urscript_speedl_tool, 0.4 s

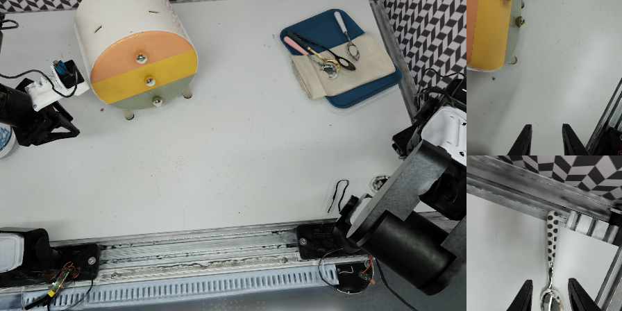R 385 651 285, 29 95 12, 42 -1 -91, 39. L -311 527 307, 37 90 22, 54 -1 -84, 31. Camera 713, -1 91 42, 100 1 0

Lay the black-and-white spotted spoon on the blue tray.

speedl(in_tool([0.011, 0.016, 0.022, -0.01, -0.05, 0.07]), a=5) # right
rq_move(146) # right
speedl(in_tool([0.000, 0.000, 0.000, 0.00, 0.00, 0.00]), a=5) # left
rq_move(169) # left
